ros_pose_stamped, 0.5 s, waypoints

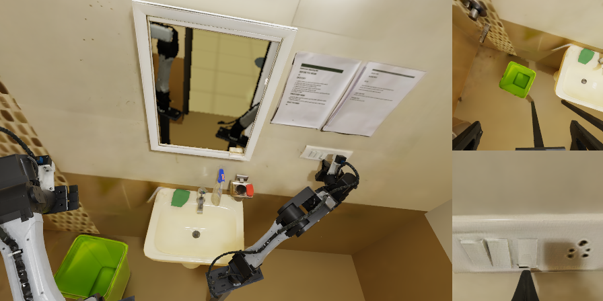R 282 -717 422, 93 -35 -9, -35 -94 -1, 0. L 275 269 519, 50 0 -86, -3 -100 -2, 93. Camera -146 18 1177, 57 -32 -75, -31 -94 16
right_pose: {position: {x: 0.2817, y: -0.7168, z: 0.4218}, orientation: {x: 0.726, y: -0.134, z: 0.664, w: 0.118}}
right_gripper: {position: 0.0000}
left_pose: {position: {x: 0.2753, y: 0.2694, z: 0.5185}, orientation: {x: -0.965, y: 0.017, z: -0.260, w: 0.007}}
left_gripper: {position: 0.0932}

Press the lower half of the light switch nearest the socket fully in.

right_pose: {position: {x: 0.2901, y: -0.7191, z: 0.4157}, orientation: {x: 0.729, y: -0.133, z: 0.662, w: 0.112}}
